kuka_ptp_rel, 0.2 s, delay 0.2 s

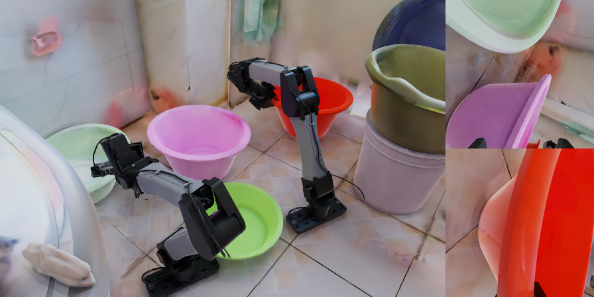R joints 4 119 106 -72 53 1, 423 -332 176, 9 -78 -61, -3 -62 79, 19. L joints 18 52 36 -16 34 -79, 307 240 206, 84 -30 -45, 47 -1 88, 58. Camera -491 362 875, 68 -35 -64, -45 -89 0

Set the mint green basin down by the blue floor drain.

R: GRIP(0.0)
L: PTP_REL {A1 -1.89, A2 1.75, A3 0.82, A4 0.17, A5 -8.23, A6 -3.90}
L: GRIP(58.3)
